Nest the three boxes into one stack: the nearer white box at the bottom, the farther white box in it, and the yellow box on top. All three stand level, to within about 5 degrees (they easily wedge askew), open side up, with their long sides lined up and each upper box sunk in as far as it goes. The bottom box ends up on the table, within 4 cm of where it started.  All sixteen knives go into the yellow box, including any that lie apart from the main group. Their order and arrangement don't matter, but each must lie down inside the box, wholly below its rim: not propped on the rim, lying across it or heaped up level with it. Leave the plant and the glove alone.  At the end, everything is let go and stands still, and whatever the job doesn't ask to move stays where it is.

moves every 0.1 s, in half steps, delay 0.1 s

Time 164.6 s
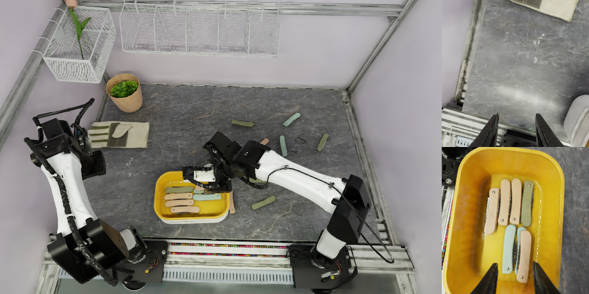C561 R497692322457590497485495599039 L404687330493597523595500530040

R708532476506466444500
R695562478506468444500
R680578483508468447500
R646594486508470456500
R618598492508474465500
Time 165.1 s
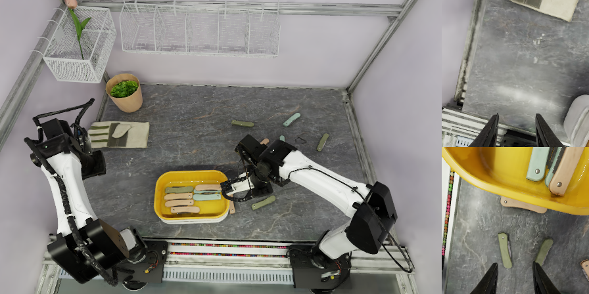C561 R533707319492600496469502595039 L404687330493597523595500530040

R572588501510480480500
R537576509512486492500
R510550513510490502500
R499534512506494504500
R497516508
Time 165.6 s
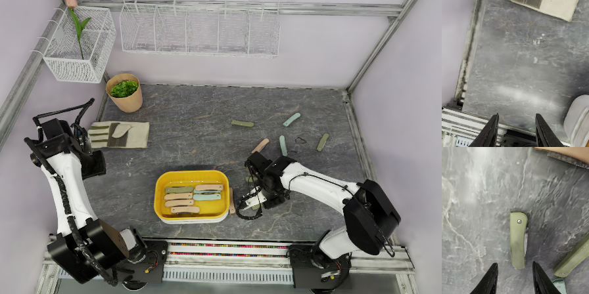C561 R543723319502600499461502592039 L404687330493597523595500530040

R499506503
R505500496
R506500490
R508500489
R510500489
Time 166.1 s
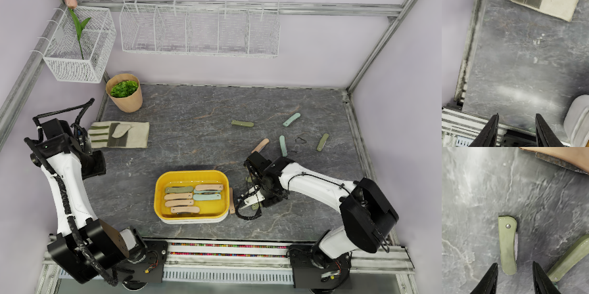C561 R541724321501600502460499592039 L404687330493597523595500530040

R509500487
R509500487
R511500486
R511500486495500498500
R511500486495500498500
R509498487
R509498487
R509498487
R510504484
R513512481
R514526478495500498500
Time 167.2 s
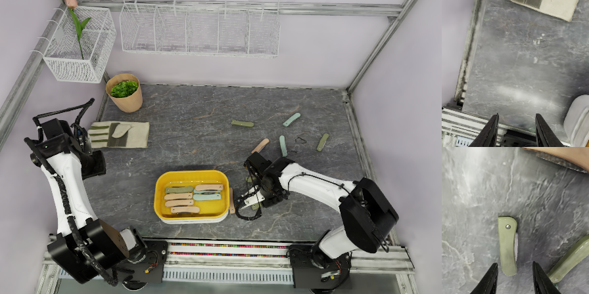C561 R542725321501600502460499592039 L404687330493597523595500530040

R511534481
R507534486
R503530492
R501520493
R502512495
